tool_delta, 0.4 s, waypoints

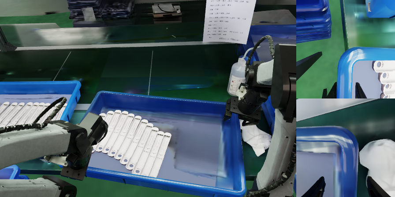R 275 641 591, -18 95 24, 95 23 -21, 67. L -262 645 421, -33 89 30, 17 -25 95, 27. Camera 701, -4 66 75, 100 6 0

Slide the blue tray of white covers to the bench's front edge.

R498500502499499499501 L508501503497504484473
